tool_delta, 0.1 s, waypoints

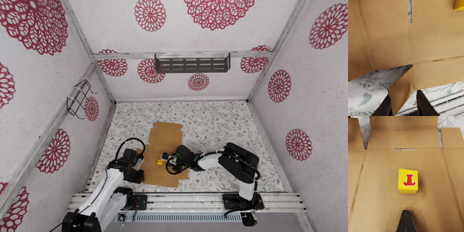R -57 875 328, -75 65 12, 15 0 99, 0. L -211 856 240, 22 97 7, 96 -20 -22, 32. Camera 891, -2 78 63, 100 2 0

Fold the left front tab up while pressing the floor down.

R496499500500498501500 L506509492513502497500
